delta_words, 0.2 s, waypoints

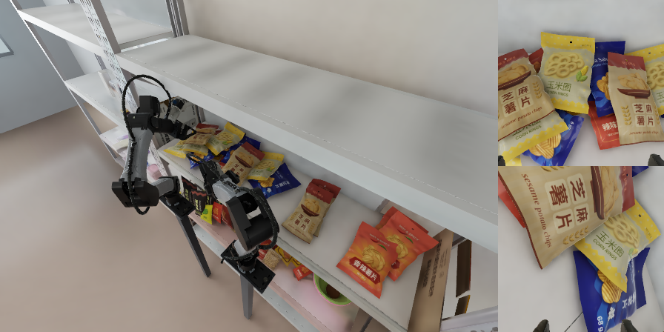R -70 715 602, 33 61 72, 69 -68 26, 46. L -275 539 753, 53 55 64, 77 -1 -63, 93. Camera 846, 0 72 69, 100 0 0

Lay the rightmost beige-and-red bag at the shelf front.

R left 28 up 2 away 24 tipaway 1 ccw 4 tipright 4 close 1
